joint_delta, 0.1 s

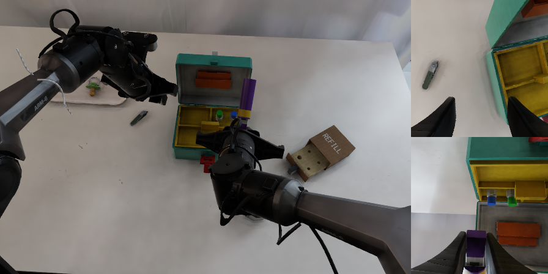R joints 52 102 -63 -65 54 -71, 331 -53 153, 77 -13 -62, 16 99 -2, 17. L joints -19 105 -85 -11 54 1, 412 146 156, 27 -21 -94, -25 -96 14, 47. Camera 6 10 693, 50 2 -87, 5 -100 1

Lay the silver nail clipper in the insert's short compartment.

R503517473510514543483 L536526507488507588501
